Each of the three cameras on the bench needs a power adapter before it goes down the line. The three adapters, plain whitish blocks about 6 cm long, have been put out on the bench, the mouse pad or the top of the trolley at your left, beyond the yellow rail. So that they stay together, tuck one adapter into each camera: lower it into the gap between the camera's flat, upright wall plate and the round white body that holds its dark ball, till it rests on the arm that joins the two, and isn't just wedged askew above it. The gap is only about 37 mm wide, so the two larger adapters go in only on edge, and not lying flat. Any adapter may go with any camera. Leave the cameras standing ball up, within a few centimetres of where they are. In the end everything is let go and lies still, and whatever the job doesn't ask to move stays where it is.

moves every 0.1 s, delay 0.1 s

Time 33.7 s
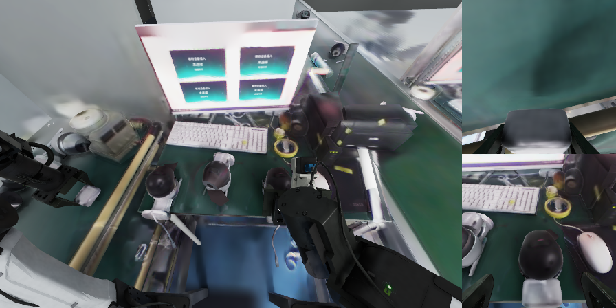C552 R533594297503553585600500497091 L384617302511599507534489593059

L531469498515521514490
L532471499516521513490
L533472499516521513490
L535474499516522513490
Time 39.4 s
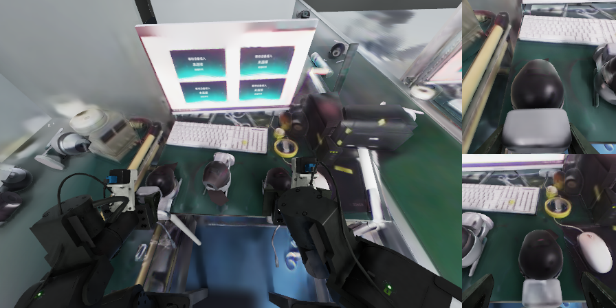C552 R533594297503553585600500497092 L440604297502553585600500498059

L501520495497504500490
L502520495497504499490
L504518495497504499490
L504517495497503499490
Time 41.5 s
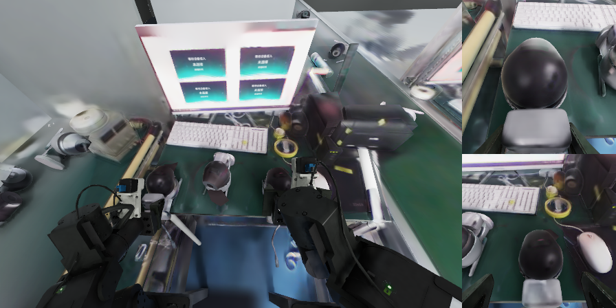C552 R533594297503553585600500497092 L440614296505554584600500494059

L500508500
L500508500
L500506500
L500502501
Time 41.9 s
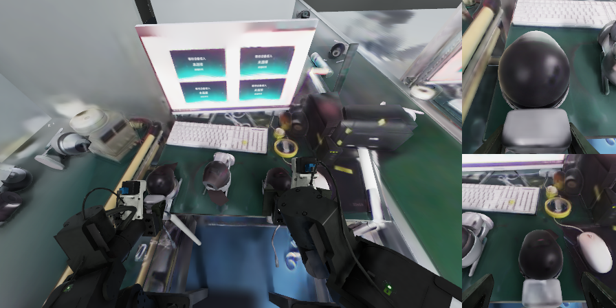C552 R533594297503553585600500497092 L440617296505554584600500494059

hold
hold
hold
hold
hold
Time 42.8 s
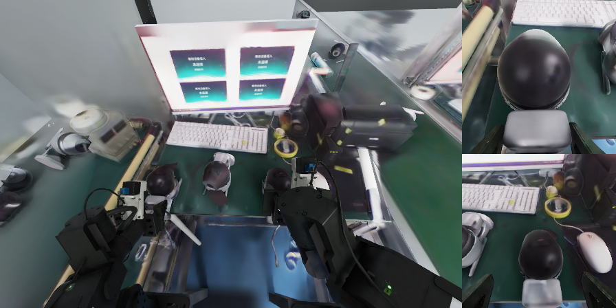C552 R533594297503553585600500497092 L440617296505554584600500494078

hold
hold
hold
hold
L499491501
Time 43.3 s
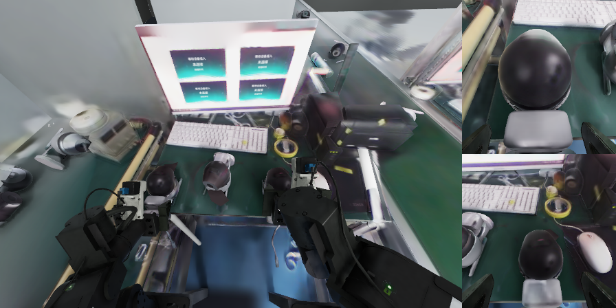C552 R533594297503553585600500497092 L440617296505554584600500495092

L499483502
L499462506
L497439512504500501500
L497432513506500502500
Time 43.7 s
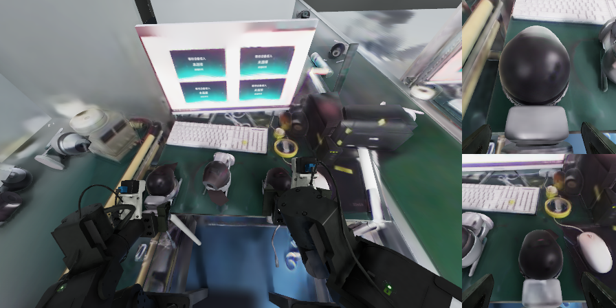C552 R533594297503553585600500497092 L440613295505558581600498495092

L499437511506501502500
L500460506503501501500
L501478505
L501491503
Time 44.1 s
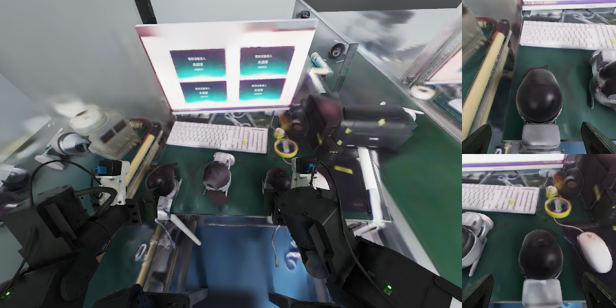C552 R533594297503553585600500497092 L439597297504554584600500496092

L501493502
L501492502
L501492502
L501492502
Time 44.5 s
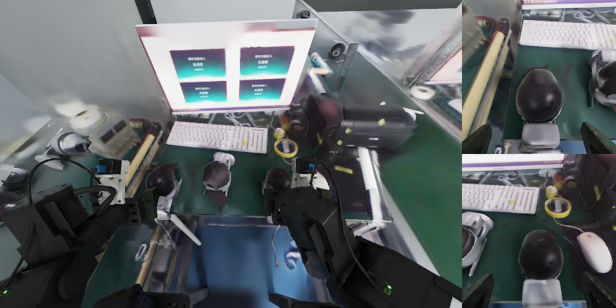C552 R533594297503553585600500497092 L439597298504555584600500496092

L502495502
L502498501
hold
hold
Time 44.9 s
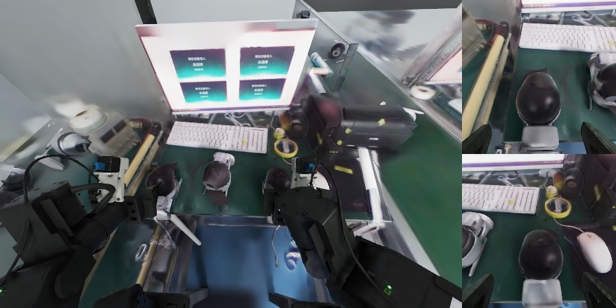C552 R533594297503553585600500497092 L439595298504554584600500495092

hold
hold
hold
hold
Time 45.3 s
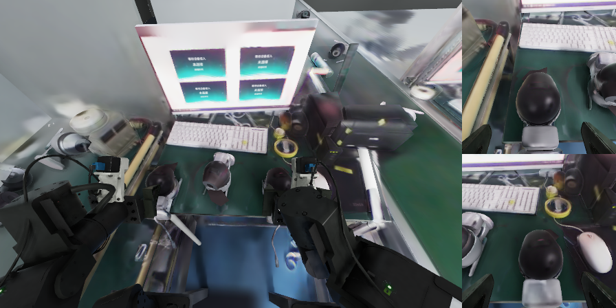C552 R533594297503553585600500497092 L439595298504554584600500495092

hold
hold
hold
hold
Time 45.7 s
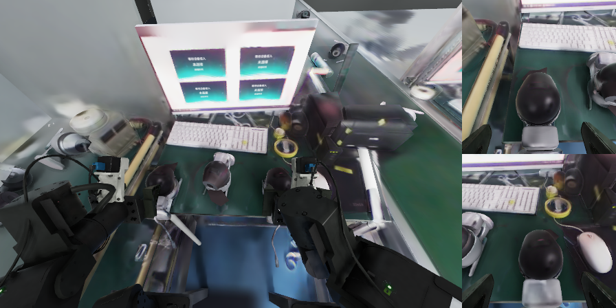C552 R533594297503553585600500497092 L439595298504554584600500495092

hold
hold
hold
hold
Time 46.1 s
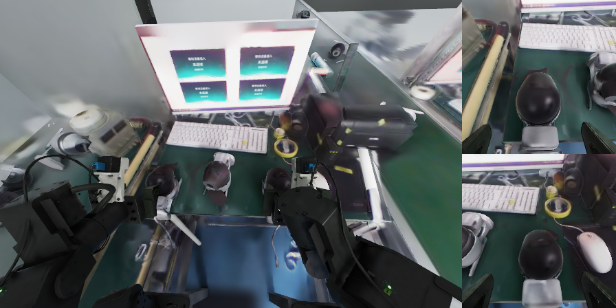C552 R533594297503553585600500497092 L439595298505554584600500495092

done
